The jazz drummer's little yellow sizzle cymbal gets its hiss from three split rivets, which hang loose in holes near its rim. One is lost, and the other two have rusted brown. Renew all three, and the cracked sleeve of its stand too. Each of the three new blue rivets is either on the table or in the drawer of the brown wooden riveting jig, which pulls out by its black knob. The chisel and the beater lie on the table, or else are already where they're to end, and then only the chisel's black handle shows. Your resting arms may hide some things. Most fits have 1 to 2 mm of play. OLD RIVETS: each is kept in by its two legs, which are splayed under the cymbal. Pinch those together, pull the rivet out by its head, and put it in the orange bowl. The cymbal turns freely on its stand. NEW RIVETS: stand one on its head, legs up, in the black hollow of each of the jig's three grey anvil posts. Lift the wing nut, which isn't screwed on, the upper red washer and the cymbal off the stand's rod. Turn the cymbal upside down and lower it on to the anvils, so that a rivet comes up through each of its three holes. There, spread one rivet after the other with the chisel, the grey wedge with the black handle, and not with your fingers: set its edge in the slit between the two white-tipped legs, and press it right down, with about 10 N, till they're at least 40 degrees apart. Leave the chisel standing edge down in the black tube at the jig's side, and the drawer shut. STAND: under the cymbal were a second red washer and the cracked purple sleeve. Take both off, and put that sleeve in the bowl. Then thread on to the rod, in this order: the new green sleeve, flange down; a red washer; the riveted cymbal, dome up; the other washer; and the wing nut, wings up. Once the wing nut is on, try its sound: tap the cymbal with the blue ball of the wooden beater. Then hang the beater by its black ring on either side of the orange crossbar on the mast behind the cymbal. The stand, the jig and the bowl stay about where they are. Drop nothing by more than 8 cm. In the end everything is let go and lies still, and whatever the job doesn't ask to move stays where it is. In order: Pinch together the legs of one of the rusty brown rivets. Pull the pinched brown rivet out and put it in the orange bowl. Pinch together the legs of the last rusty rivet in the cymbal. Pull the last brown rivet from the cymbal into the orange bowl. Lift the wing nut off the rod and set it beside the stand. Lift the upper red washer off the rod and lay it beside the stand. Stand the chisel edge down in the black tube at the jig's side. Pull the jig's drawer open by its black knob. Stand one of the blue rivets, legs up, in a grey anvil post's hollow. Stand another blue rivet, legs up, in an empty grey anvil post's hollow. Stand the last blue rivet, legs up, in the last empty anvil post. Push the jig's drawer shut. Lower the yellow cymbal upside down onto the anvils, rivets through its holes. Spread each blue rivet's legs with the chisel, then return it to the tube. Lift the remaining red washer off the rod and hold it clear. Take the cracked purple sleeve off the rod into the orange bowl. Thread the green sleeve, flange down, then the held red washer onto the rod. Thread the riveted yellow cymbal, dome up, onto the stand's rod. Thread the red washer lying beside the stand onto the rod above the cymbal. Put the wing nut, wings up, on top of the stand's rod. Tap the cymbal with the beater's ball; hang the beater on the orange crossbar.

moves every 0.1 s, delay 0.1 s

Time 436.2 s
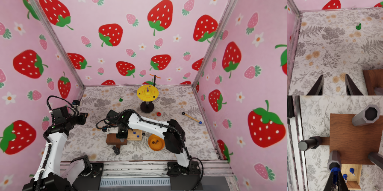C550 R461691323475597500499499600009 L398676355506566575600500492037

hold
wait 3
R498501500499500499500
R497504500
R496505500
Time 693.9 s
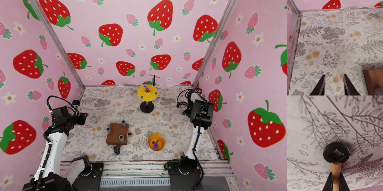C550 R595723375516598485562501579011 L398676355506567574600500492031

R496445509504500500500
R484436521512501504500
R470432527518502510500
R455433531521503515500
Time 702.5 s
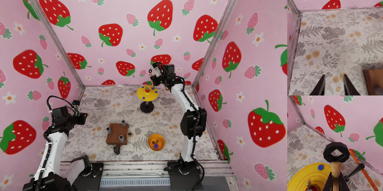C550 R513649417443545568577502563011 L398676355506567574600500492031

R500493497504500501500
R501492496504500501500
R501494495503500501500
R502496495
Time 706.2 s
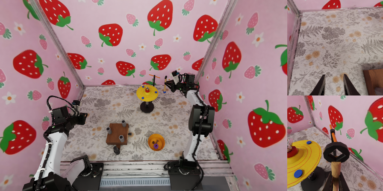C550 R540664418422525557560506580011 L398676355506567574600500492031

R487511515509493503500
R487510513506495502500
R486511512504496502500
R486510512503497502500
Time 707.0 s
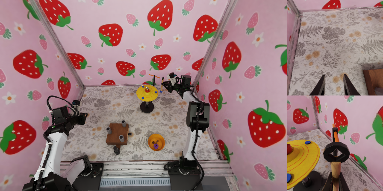C550 R535668421417519553554502584011 L398676355506567574600500492031

R492505511503498501500
R494504510503499501500
R496503509
R496504509
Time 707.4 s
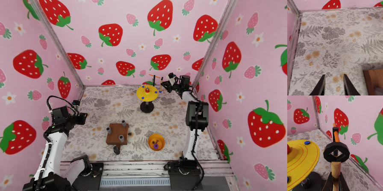C550 R534669422417518552553501585011 L398676355506567574600500492031

R496505509
R496506508
R497505507
R498502504
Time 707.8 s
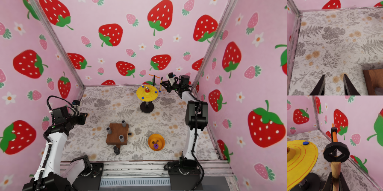C550 R533670423416517552553501585011 L398676355506567574600500492031

R499498502
R500497501
hold
hold
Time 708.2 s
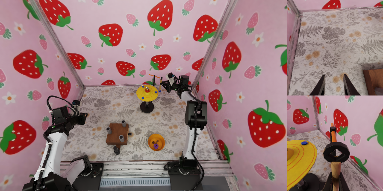C550 R533670424416517552553500585011 L398676355506567574600500492031

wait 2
R499500501
R497500502
R495501503
R494503503
R497505503
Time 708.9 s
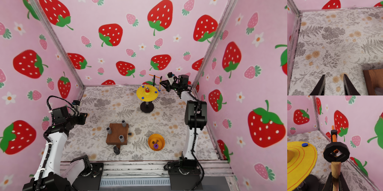C550 R532669424416516551552499585011 L398676355506567574600500492031

R500505503
R502504503
R503503503
R502503503
R502503502
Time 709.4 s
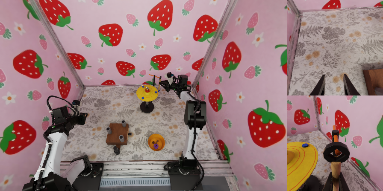C550 R531669425416516551552500585011 L398676355506567574600500492031

R501503502
R499502502
R498501502
R496500502
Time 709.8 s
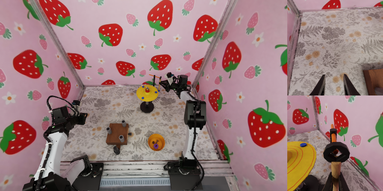C550 R531670425416517552553500585011 L398676355506567574600500492031

R495499502
R494498501
R495499501
R497499500
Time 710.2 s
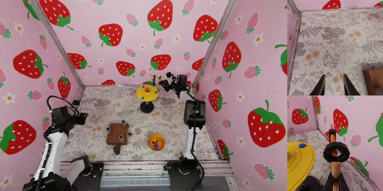C550 R530670426417517552553500585011 L398676355506567574600500492031

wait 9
R498500501
R496500502
R494500503
R493501504
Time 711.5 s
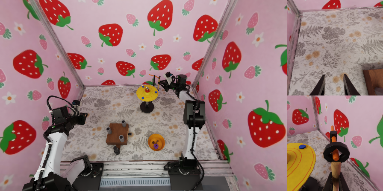C550 R529670426416516552553500585011 L398676355506567574600500492031

R494501504
R494501504
R496502503
R498504502
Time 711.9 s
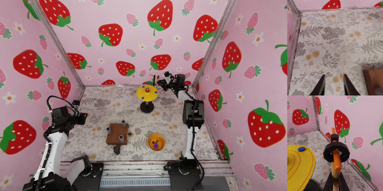C550 R527670427416517552553500585011 L398676355506567574600500492031

R499505501
R500504501
R500504501
R500504501
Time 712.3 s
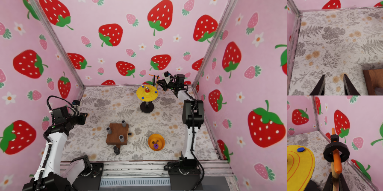C550 R526670427416516552553500585011 L398676355506567574600500492031

R500504500499500500520
R500504500499500500520
R500503500499500500513
R500503500
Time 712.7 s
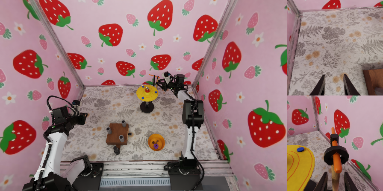C550 R526670427416516552553500585030 L398676355506567574600500492031

R500502500
hold
hold
hold
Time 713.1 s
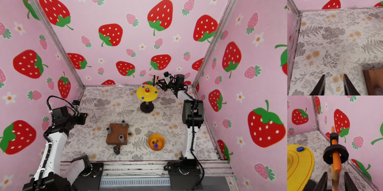C550 R526671428416517552553500585030 L398676355506567574600500492031

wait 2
R512499493
R524497487
R532498475498504498500
R537495464496507497500
R529485468499507497500
R523477467501509495500
